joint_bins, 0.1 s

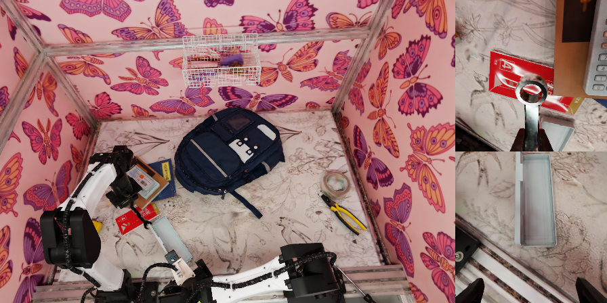R joints 98 104 73 -39 35 58, 42 103 101, 53 35 -77, 55 -83 0, 86. L joints -2 99 75 -74 -5 -46, 279 306 98, -13 8 -99, 68 -72 -14, 12. Camera -96 -45 983, 54 -1 -84, -5 -100 -3

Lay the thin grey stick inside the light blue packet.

128 128 128 128 128 128 235 118 123 123 128 128 122 14
